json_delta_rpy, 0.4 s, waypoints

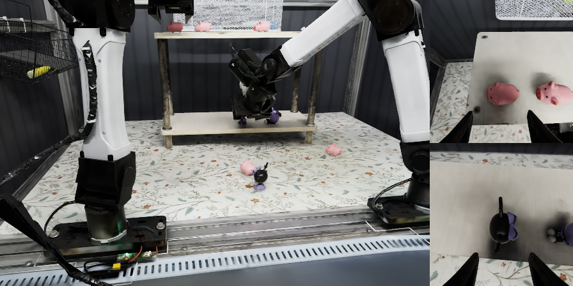R 408 -35 101, 72 2 -69, 4 -100 1, 62. L 424 174 381, 78 -5 -63, -6 -100 0, 67. Camera -445 175 364, 92 -12 -37, -13 -99 0

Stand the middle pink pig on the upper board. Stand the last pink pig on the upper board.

{"right": {"position": {"x": -95.7, "y": -32.2, "z": 8.3}, "rotation": {"roll": 1.0, "pitch": -3.5, "yaw": -10.1}, "grip": 0.83}, "left": {"position": {"x": -73.2, "y": -43.6, "z": -25.8}, "rotation": {"roll": 0.2, "pitch": -0.7, "yaw": -20.7}, "grip": 0.72}}
